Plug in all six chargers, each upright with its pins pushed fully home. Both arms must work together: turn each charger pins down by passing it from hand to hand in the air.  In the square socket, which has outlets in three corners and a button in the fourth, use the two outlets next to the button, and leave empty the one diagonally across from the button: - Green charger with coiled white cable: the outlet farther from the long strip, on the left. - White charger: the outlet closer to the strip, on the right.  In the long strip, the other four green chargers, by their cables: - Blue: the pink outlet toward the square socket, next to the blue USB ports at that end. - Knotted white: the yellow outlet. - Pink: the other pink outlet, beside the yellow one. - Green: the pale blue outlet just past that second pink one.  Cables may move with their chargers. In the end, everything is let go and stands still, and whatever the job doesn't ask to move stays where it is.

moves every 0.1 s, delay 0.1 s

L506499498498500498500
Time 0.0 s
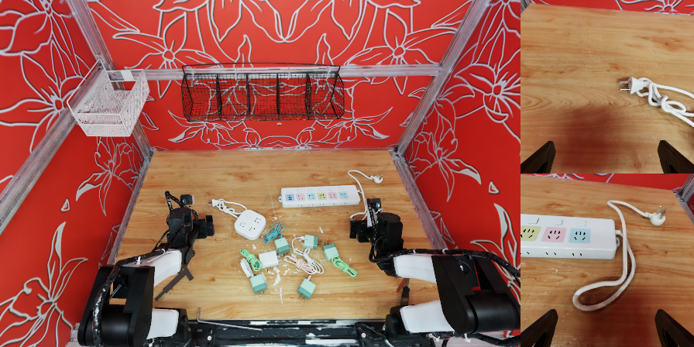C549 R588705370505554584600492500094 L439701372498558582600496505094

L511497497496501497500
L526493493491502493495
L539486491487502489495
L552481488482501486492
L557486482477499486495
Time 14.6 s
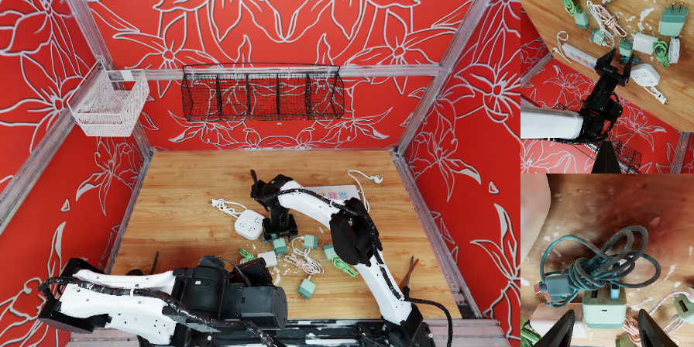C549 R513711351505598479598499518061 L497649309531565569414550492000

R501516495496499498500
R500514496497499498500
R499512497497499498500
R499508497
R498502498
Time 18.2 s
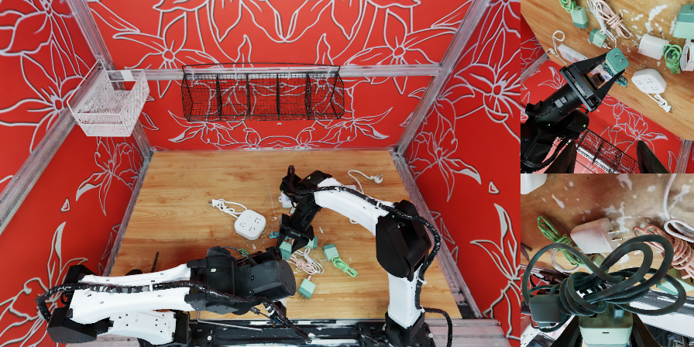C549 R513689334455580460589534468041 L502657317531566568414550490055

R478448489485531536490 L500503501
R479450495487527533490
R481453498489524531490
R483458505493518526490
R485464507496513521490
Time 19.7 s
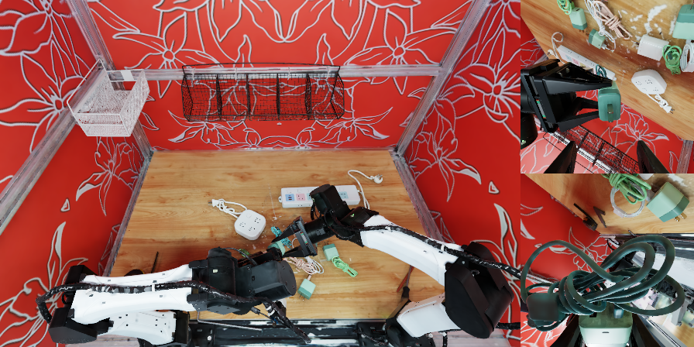C549 R507670328412541478543552426041 L502658317531566568414550490055

hold
hold
hold
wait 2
L500503503
L501506505501501499500
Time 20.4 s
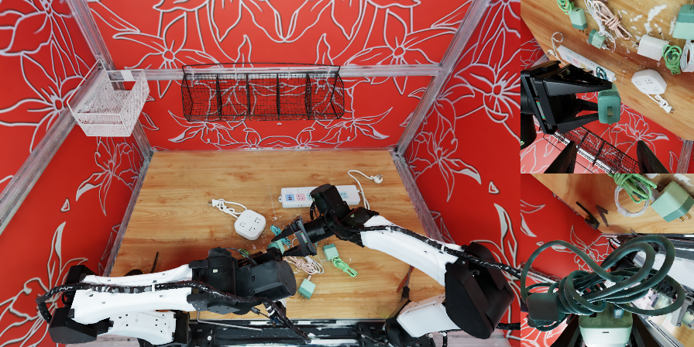C549 R507670328411540478542553427041 L502658317531566568414550490055

L504511509501501498500
L508513512502502496500
L512513515502503495500
L516512516502503494500
L518507515501503494500
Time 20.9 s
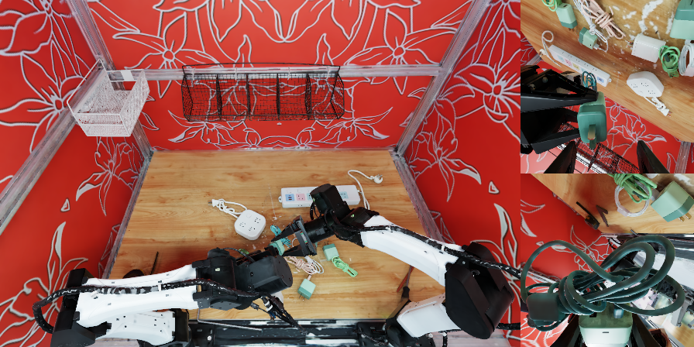C549 R507670328411540478542553427041 L501665322529567569413549489055

L519504513501504495500
L517503510501503496500
L515504507501503498500
L512502504501503498500
L510500502501502498500
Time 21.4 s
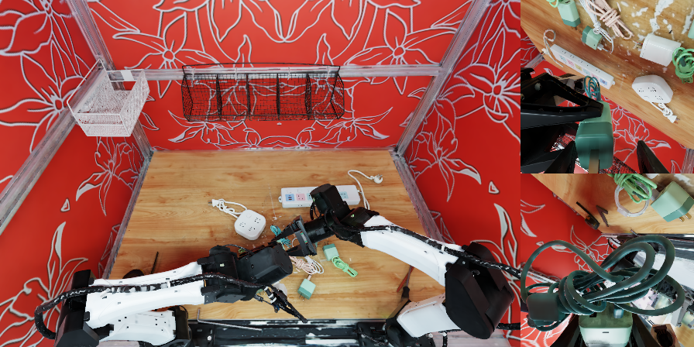C549 R507670328411540478542553427041 L504668326532565569415551490055

L508500501
L507500501
L506500500
L506500500
L505500500
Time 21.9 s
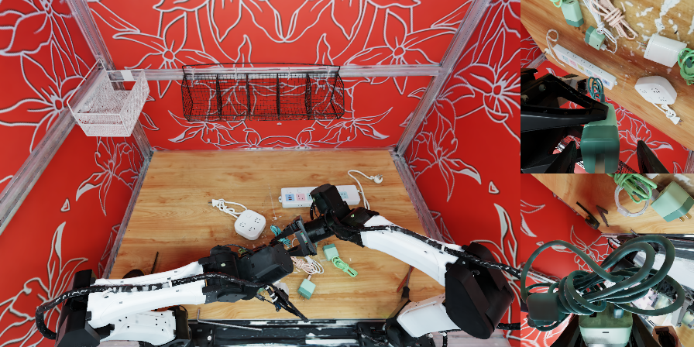C549 R507670328411540478542553427041 L505668327533565569415553491055

L504500500
L502499499
hold
hold
hold
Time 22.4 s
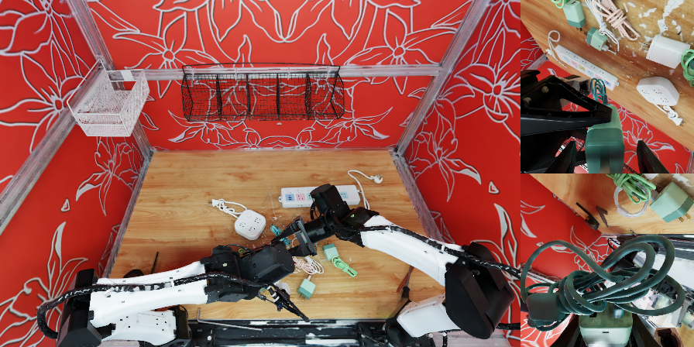C549 R507670328411541478542553426041 L506668327533564569415553492055

L500499500500500500460
L500499500500500500460
L500499500500500500463
L499500500500500500473
L499500500500500500473
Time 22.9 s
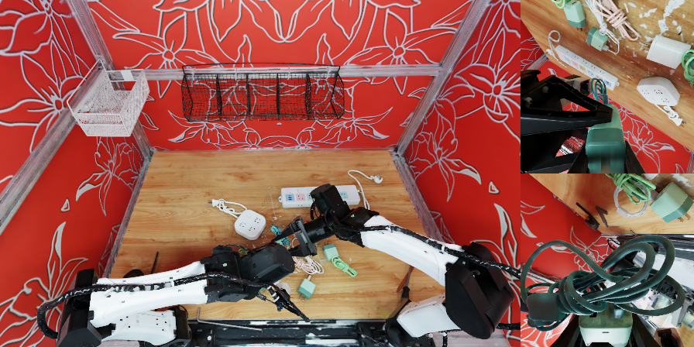C549 R507670328411541478542553426041 L506668327534564569416553492028

L499500500500500500473
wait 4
R500500501500500500517
R500500500500500500517
R500500500500500500516
hold
hold
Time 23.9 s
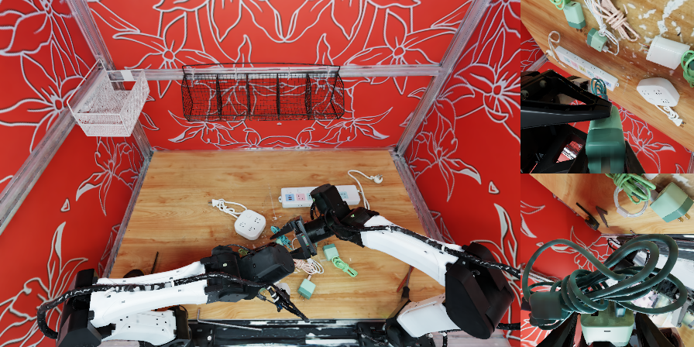C549 R507670328411541479542553426057 L506669327534564569415553492028

hold
R504498501
R509496503
R520491505
R529486505
R533480504506496502500 L501499501496499498490
R533479500512494503500 L502498502492497497490
R526484495524491504500 L504495504481493492490
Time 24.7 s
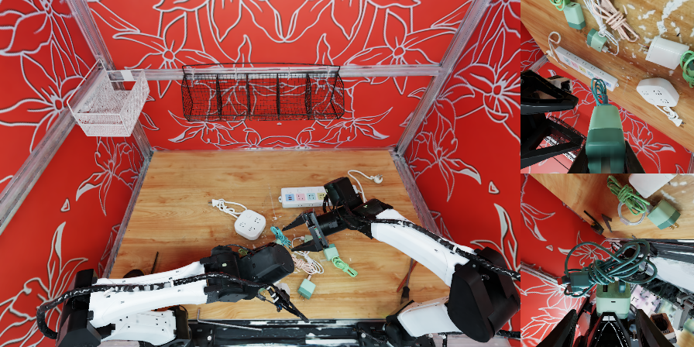C549 R516667333411542484540556427057 L506669327534565568415553491028

R521488492534490505500 L509491506471489487490
R515491492543488506500 L513489506462486482490
R513496495549489505500 L514492502455485480490
R511500500553490505500 L514496498451486479490
R510500505556492505500 L515496494448486479490
